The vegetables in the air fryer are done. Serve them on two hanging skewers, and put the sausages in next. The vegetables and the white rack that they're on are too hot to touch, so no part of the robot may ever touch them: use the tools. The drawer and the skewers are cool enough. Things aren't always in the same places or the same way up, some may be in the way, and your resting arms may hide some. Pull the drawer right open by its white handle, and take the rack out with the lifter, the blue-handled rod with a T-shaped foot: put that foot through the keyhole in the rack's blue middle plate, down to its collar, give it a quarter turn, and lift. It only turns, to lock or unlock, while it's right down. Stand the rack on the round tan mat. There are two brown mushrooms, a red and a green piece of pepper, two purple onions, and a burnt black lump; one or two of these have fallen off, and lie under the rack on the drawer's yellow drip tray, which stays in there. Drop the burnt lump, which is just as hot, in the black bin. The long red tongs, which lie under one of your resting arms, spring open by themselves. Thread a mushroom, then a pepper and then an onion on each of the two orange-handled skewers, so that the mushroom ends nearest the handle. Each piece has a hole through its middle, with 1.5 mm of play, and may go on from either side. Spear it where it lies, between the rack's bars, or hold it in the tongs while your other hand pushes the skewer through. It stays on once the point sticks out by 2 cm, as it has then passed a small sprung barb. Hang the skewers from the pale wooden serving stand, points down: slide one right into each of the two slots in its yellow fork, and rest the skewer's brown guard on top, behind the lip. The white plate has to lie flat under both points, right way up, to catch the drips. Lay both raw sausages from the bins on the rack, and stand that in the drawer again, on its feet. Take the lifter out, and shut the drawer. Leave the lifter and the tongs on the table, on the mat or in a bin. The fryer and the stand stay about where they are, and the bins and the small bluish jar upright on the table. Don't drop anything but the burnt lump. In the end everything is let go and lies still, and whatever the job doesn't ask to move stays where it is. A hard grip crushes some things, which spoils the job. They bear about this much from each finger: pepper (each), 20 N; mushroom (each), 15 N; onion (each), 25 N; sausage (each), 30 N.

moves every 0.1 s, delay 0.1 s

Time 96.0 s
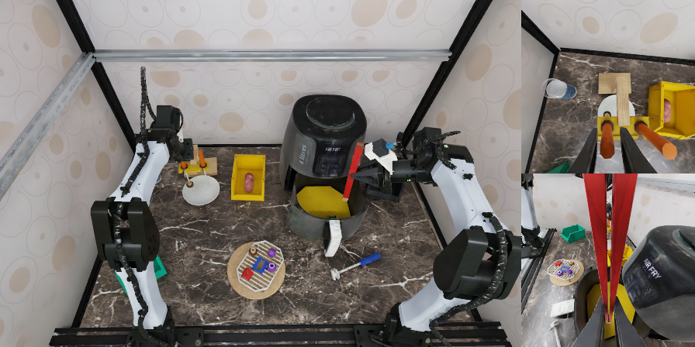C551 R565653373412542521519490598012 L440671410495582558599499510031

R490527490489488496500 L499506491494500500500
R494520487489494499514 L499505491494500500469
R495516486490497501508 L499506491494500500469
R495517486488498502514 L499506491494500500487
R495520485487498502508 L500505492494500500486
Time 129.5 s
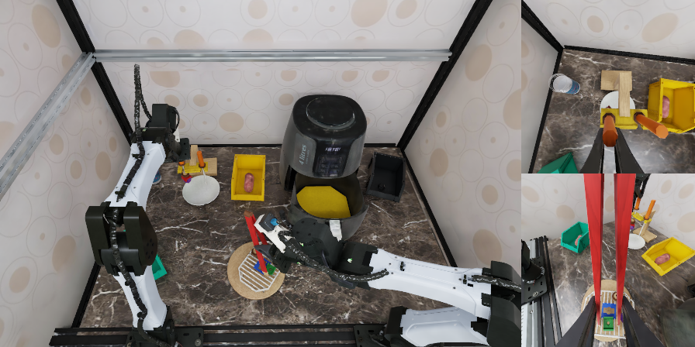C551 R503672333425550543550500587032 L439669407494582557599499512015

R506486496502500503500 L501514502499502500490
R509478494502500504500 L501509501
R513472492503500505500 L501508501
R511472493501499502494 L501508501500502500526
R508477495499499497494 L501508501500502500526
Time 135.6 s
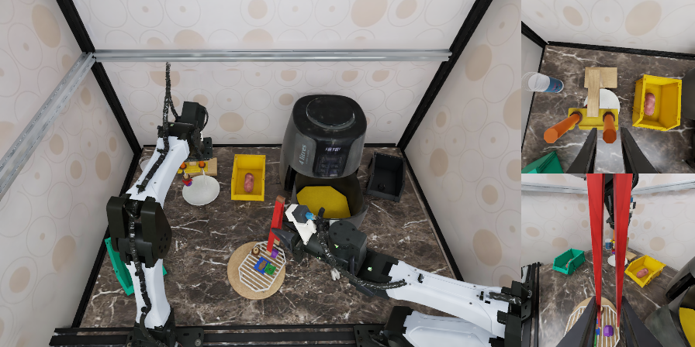C551 R514664340421521557559501581031 L455671409494584553599500510032

R500521498500498497500 L501506502
R500522498500498497500 L501505501
R500521497500498497500 L501503501
R500519497499498496500 L501502501
R500515497500498497500 L501502501501502499468
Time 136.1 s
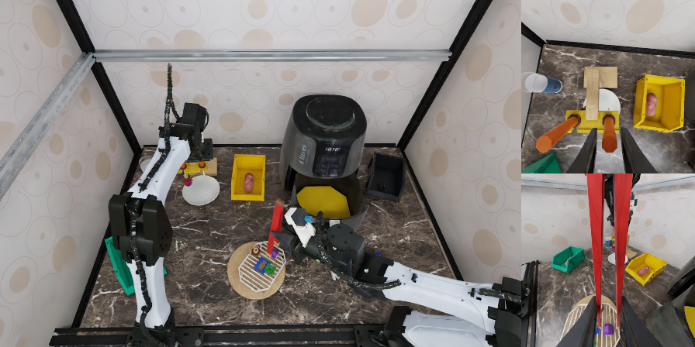C551 R514667340421522557559501581031 L455672410495585553600501509032

R500513497500498497500 L500502501501501499468
R500513497500498497500 L500502500500501500487
R500514497500498497500 L500502500500500500487
R500514497499498497500 L501502500500500500487
R500513497499498497492
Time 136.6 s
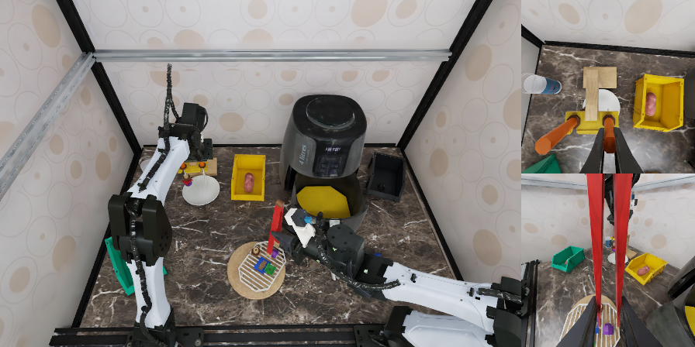C551 R514669340421522557558500581031 L455672410495585553600500508014

R500508498500499498492
R500503499500499499483
R500502500500500499484
R500502500500500499485
R501502501500500499492
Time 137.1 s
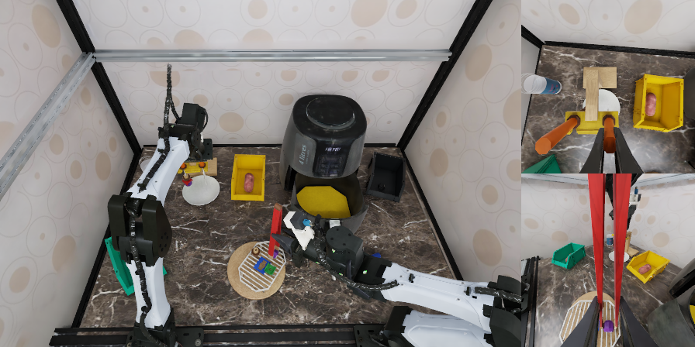C551 R514670340420523556557500582025 L455672410495585553600500508014

R501502500499500499492
R501502500499500499492
R501502501
R501502501 L500502499
R501502501 L500503499
R500501500 L500499497
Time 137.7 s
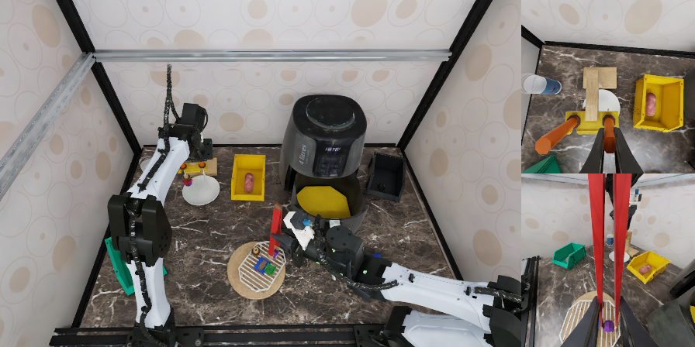C551 R514670340420523555557499582025 L455672410496584553600500508015

R500500500500500500490 L500496496498500500490
R504497497501500501490 L500491496
R508494494502500502490 L500487497499500500490
R509489494498501499490 L501486492
R509485495495501495490 L502486487501500500490
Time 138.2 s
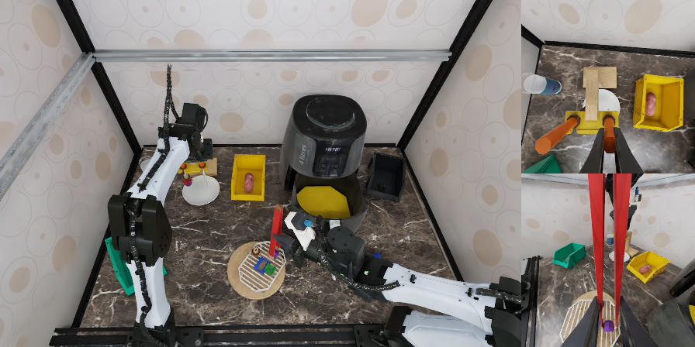C551 R516670338420524555557499582025 L455672410496585553600500508015

R512478498489505493490 L502486482
R515472499484509493490 L501486477
R537480491477517495490 L502484470
R557494482470523496490 L504483465
R572505473466527496490 L507480455500504500490
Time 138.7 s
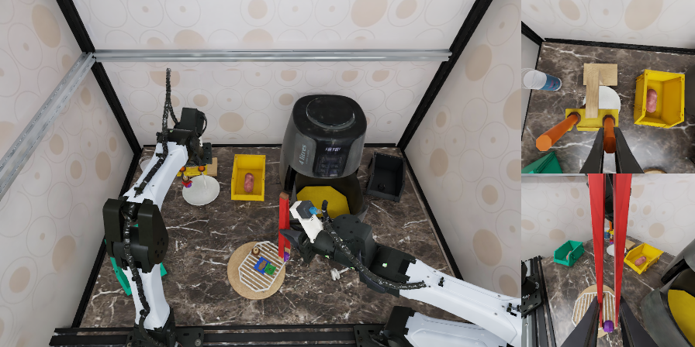C551 R524661336428540558566510575025 L455674404496585552600500508015

R576507470464528496490 L510475448501509500490
R573504471464529497490 L511474438501518500490
R572504472465529498490 L513476433500526500490
R566507475466531499490 L512476430501529500490
R561508476467533500490 L512475429501529500490
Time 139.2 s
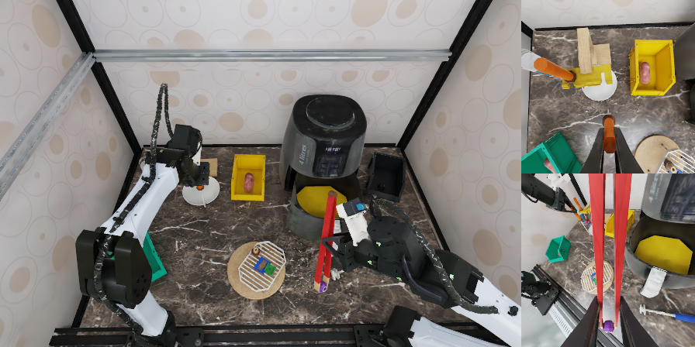C551 R550659327449563558586533540025 L458670381506586551599500488015

R551510480469533502490 L508478439501524500490
R544510485471534502490 L506481450501519500490
R534514489473534502490 L503487469500511500490
R525514491475532503490 L501491482499505500490
R519516493478533503490 L499493491
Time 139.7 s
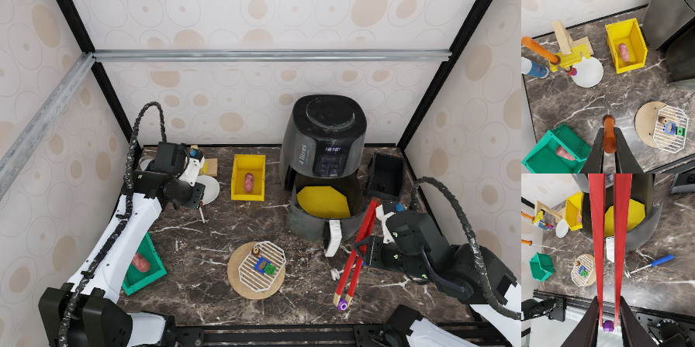C551 R565662323470582550591540489025 L460665366517585551595501468015

R517516496479535503490 L499492493
R512517498480536503490 L499492493
R510518501481538503490 L499492493
R507520502481539502490 L499492493
R506521503481539501490 L499492493
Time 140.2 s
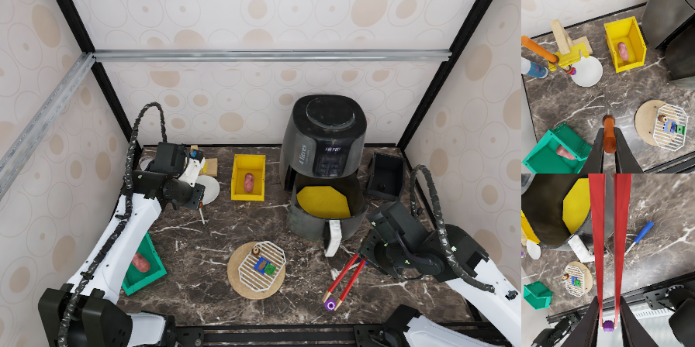C551 R568671323486593534576532443025 L460665365517585550595501467015

R504523502481539500490 L499491495
R503524501480538500490 L499490497
R502523499481536500490 L500489499
R503522498481534500490 L501491501503500500490
R503518497484526499490 L501495501
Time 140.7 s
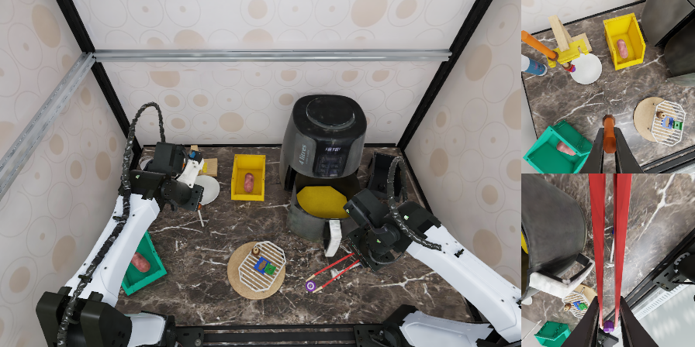C551 R568682326499599512542512410025 L459664364517585549595500467015

R504514497487519498490
R503507495492512498490
R503502494495507499490
R503499493496504499490
R504499493496502498490
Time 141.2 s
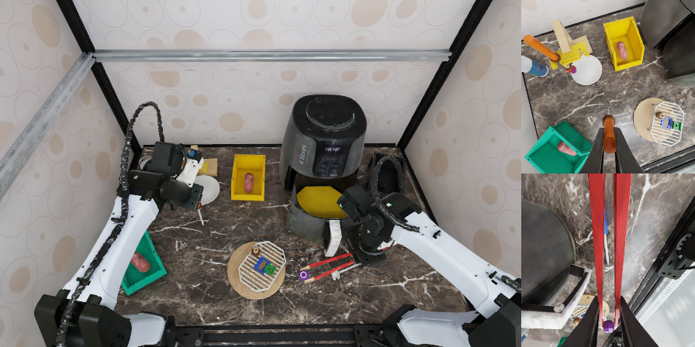C551 R568685327500600504528504404025 L459663363517585550595500467015

R504499493497502498490
R504499493497502498490
R504498493497501498490
R503498494497500498490
R502498496
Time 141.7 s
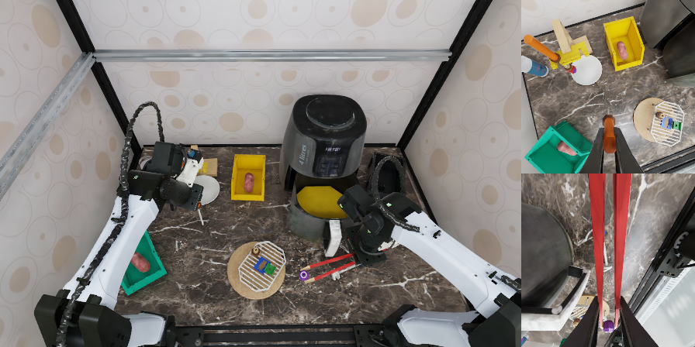C551 R569685326501600502526502404025 L459663363517585550595500467015

R501499498
hold
hold
hold
hold
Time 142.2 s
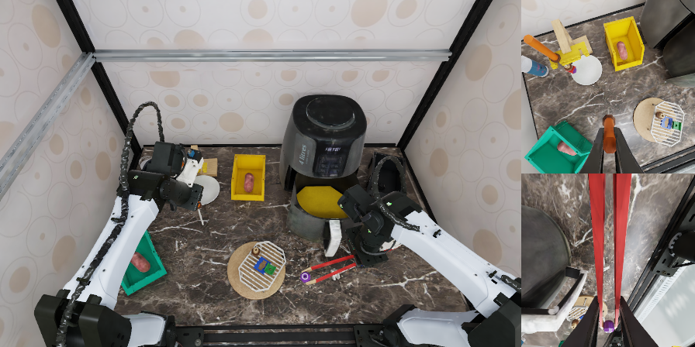C551 R569685326502600501526500403025 L459663364517585550595500467015

hold
L509498494499504500490
L518497487498508500490
L534491476497514500490
L544488467497519500490
L550484462497522501490
L549482460497522501490
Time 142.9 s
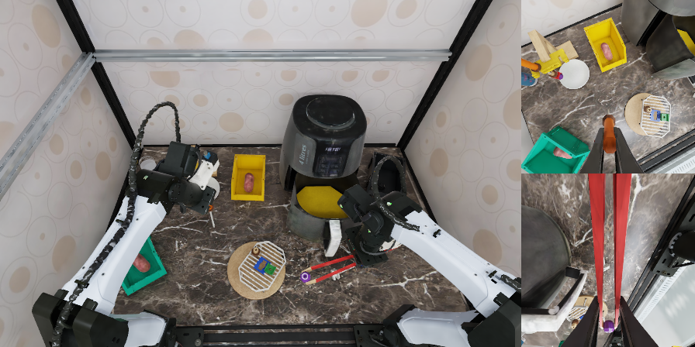C551 R569685326502600501526500403025 L474659357526585546587500450015

L549482461498522501490
L548483462498522501490
L541490468497519501490
L535495475497516502490
L522506485497510502490
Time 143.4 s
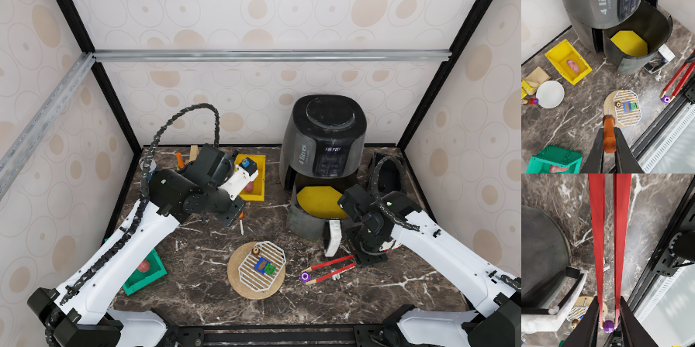C551 R569685326502600501526500403025 L494650346540583539569501428015

L513512490498507502490
L504519492497504502490
L501526492497503503490
L500522492497503502490
L500512494
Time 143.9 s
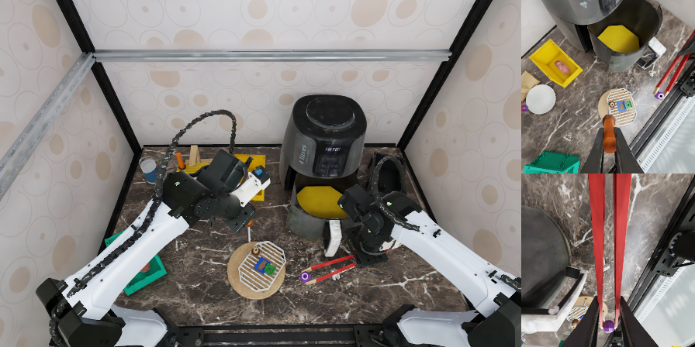C551 R569685326502600501526500403025 L497656343539586534565500424015

L500502496
L500501496
L499503495
L499503495
L500503495
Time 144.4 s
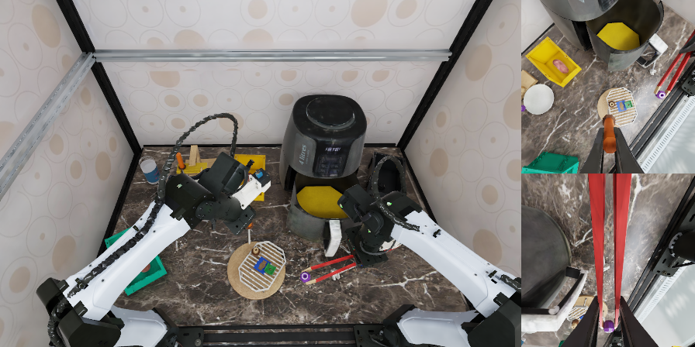C551 R569685326501600501526501403025 L497656343540585534565500424015

L501502497
L501502498
L501502499
L501502499
hold
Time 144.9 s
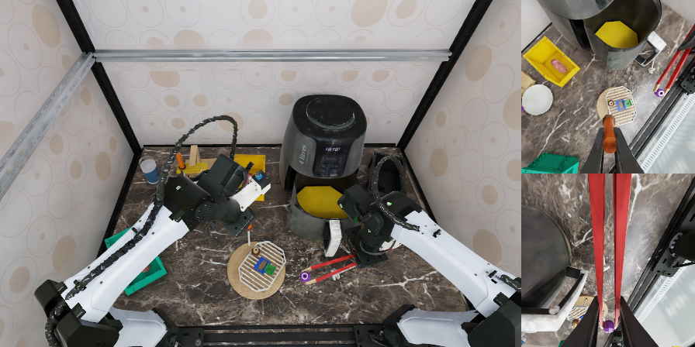C551 R569685326501600501526501403025 L497656342540585533564500423015

hold
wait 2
L505502502
L511504503501501499490
L514507504
L515511505500501500490
